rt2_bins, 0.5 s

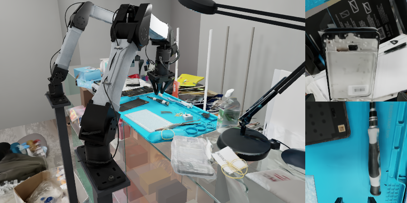R 367 -24 70, 1 17 -98, 100 6 2, 28. L 378 280 93, -5 -10 -99, -93 38 1, 92. Camera -141 -825 371, 48 81 -34, 86 -51 0

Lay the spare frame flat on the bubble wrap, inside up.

0 133 142 120 127 128 134 179 133 129 125 128 128 126 1
